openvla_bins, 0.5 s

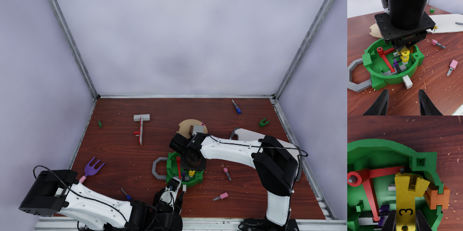R 84 225 863, 5 46 88, 100 4 -7, 23. L 14 294 746, 47 -30 83, 86 37 -35, 43. Camera 862, -2 -66 -75

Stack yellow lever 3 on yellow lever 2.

127 131 132 130 127 129 0 128 128 128 128 128 128 115
